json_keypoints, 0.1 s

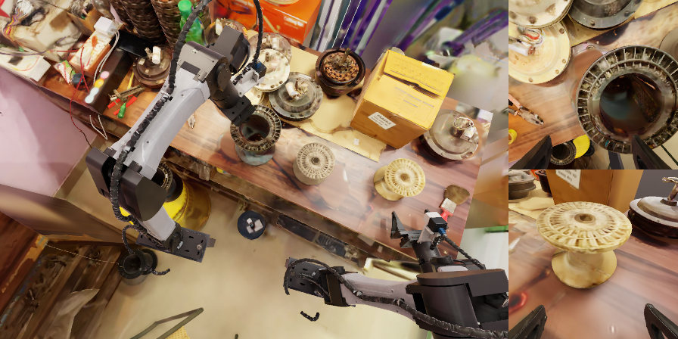R 254 -444 46, 90 27 -33, 31 -95 8, 93. L 371 120 208, 22 -15 -96, -54 -84 0, 75. Camera 48 -14 820, 27 7 -96, 26 -97 0
{"right": {"points": [145.5, -476.4, 86.0, 236.1, -390.3, 41.6, 271.7, -497.4, 50.9]}, "left": {"points": [344.6, 137.6, 323.3, 345.4, 80.2, 207.8, 396.4, 160.0, 207.4]}}

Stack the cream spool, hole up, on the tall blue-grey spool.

{"right": {"points": [153.0, -471.4, 80.2, 242.6, -379.8, 45.7, 280.8, -486.3, 47.8]}, "left": {"points": [344.2, 137.7, 323.0, 344.8, 80.3, 207.5, 395.6, 160.0, 206.9]}}
